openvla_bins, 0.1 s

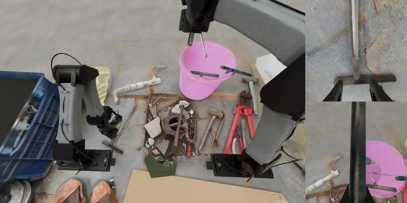R 170 -314 501, 26 -37 89, 96 18 -21, 18. L -262 216 796, 2 53 85, 87 40 -27, 44. Camera 863, -4 -47 -88

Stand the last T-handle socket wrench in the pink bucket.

133 127 149 124 125 137 0 128 132 134 126 127 127 121
